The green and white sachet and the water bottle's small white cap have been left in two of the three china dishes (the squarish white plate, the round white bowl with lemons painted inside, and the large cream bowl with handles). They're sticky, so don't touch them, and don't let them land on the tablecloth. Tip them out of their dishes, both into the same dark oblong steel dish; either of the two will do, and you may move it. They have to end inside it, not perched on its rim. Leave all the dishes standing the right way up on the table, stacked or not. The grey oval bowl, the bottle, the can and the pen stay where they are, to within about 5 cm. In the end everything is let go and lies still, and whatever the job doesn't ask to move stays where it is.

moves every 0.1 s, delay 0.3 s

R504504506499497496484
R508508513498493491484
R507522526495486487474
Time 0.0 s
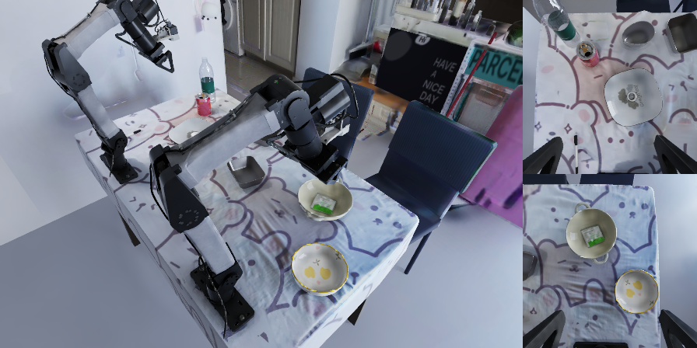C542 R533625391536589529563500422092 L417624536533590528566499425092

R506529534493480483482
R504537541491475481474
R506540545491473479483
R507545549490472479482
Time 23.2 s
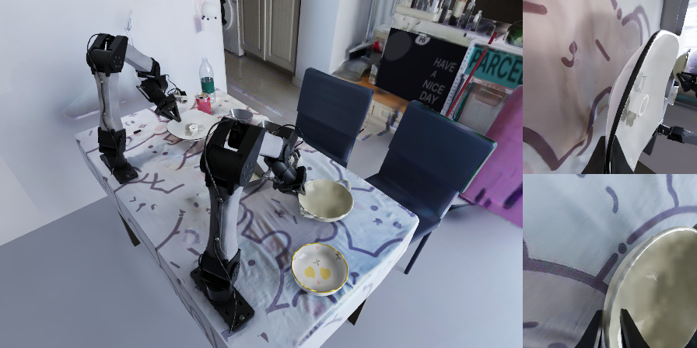C542 R534688435552585509583452472044 L419682536562564455555423467005

R489500497498499505500 L562462486508496494495
R486491497498500505500 L570466483510495494495
R482482497498500505500 L576470484512494494495
R481470498499501505500 L579474486515493494495
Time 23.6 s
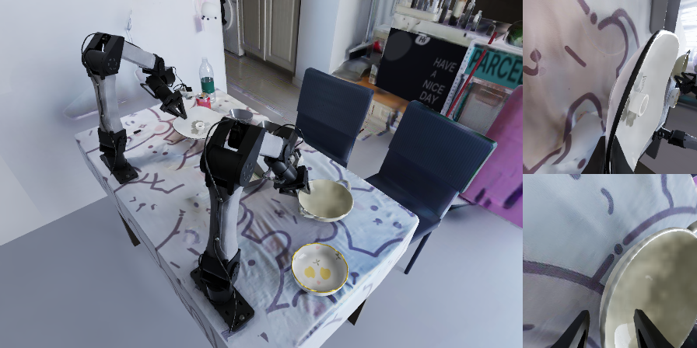C542 R534688435552585509583452472044 L431674530561568459555427460005

R480462496500502505500 L580476489518493493495
R492455490504504506500 L577478494518493491495
R502453484506506508500 L573477498518493489495
R517463478509508509500 L562477506516494488495
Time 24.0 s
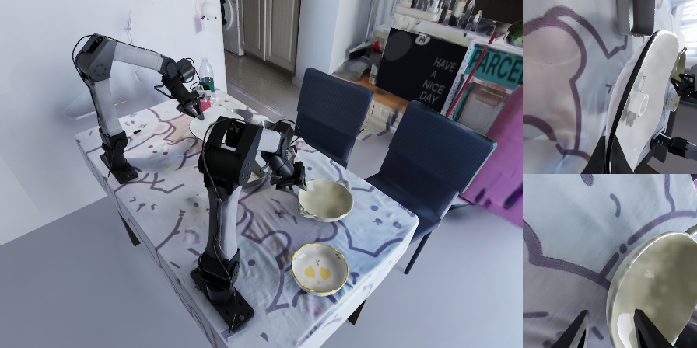C542 R531682437551586509584453475044 L451669516559571462554430453005

R528474475511510510500 L556476512515495487495
R526490478509509509500 L544477518512495487495
R518500486508505507500 L534479520511496488495
R504503495505501506500 L529479521510496488495
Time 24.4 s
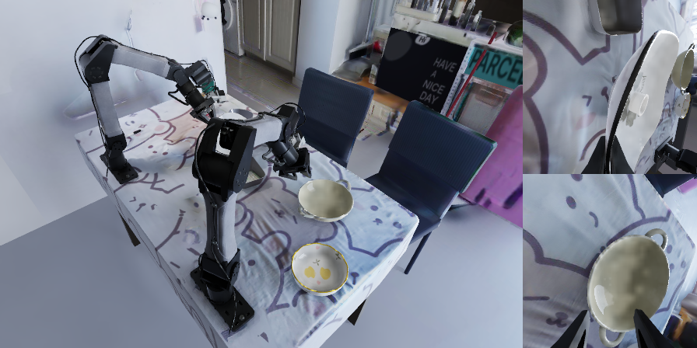C542 R537669433551585513582457463044 L462669507556575466555435447005

R496506499503499506500 L529478520510497487495
R492506500502498506500 L529478520509497487495
R492505499502498505500 L529478520509498487495
R493505499502498505500 L529478520509498487495
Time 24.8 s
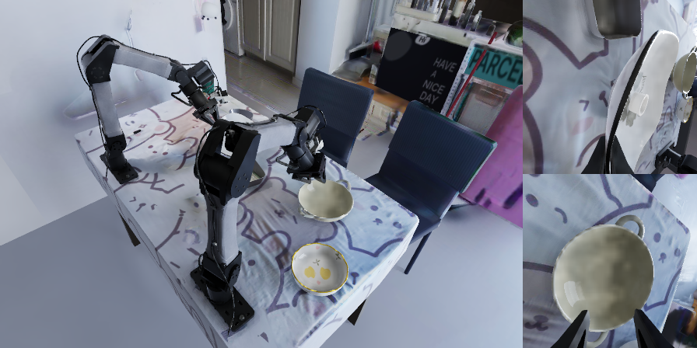C542 R543669429549586512581460456044 L463670507556576468556436447005

R493505499502498505500 L529478519509498487495
R493505499502499505500 L528479519509498487495
R493505499502499505500 L525482516508498488495
R494505498501499504500 L520486513507499490495
